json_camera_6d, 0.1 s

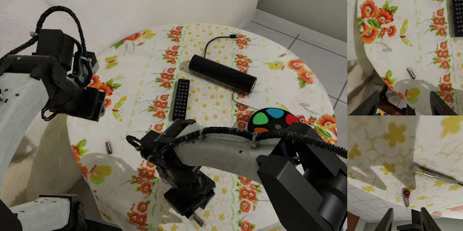R 51 228 684, 19 75 64, 75 -52 40, 38. L -209 -18 696, 10 21 97, 97 20 -14, 70. Camera 719, 0 -61 -80
{"right": {"position": [0.051, 0.228, 0.684], "rotation": [-0.630, -0.406, 0.663, 0.754, -0.525, 0.395], "gripper": 0.038}, "left": {"position": [-0.209, -0.018, 0.696], "rotation": [0.219, -0.958, 0.184, 0.971, 0.195, -0.139], "gripper": 0.070}}

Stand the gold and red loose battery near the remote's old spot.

{"right": {"position": [0.046, 0.232, 0.695], "rotation": [-0.653, -0.395, 0.646, 0.734, -0.540, 0.412], "gripper": 0.037}, "left": {"position": [-0.209, -0.017, 0.696], "rotation": [0.219, -0.958, 0.186, 0.971, 0.196, -0.137], "gripper": 0.071}}
